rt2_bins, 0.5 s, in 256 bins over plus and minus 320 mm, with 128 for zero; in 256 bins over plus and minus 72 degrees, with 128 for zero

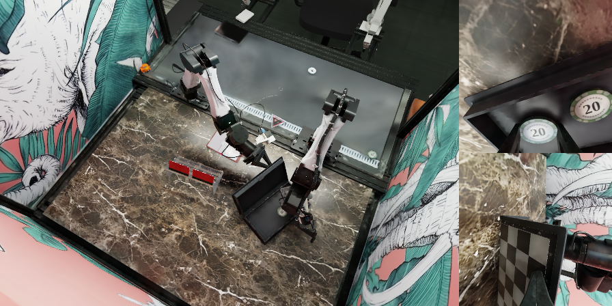R 200 174 107, 8 93 -37, 4 36 93, 0. L 251 305 21, -1 0 -100, 70 -71 -1, 39. Camera 687 270 1150, -40 -22 -89, -47 88 -1

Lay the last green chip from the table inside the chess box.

0 128 128 128 128 128 128 255 128 128 128 128 128 128 162
